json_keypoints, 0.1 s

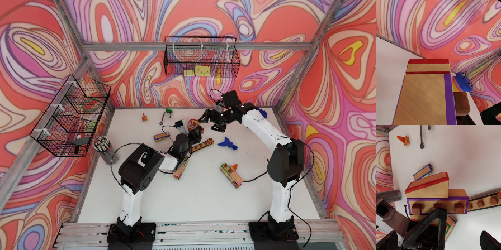R 446 -35 199, 26 64 -72, -1 -74 -67, 90. L 458 12 145, 88 -47 -10, -26 -64 72, 43. Camera -116 69 891, 63 -1 -78, -1 -100 0
{"right": {"points": [414.4, -112.5, 285.5, 446.3, 5.6, 236.0, 445.5, -76.2, 162.4]}, "left": {"points": [352.4, 68.3, 157.0, 449.4, -8.3, 167.5, 465.9, 32.0, 122.4]}}

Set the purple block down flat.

{"right": {"points": [413.8, -111.5, 285.3, 445.3, 6.9, 236.0, 445.5, -75.3, 162.3]}, "left": {"points": [353.2, 67.2, 158.7, 455.8, 4.3, 154.9, 461.1, 17.1, 140.4]}}
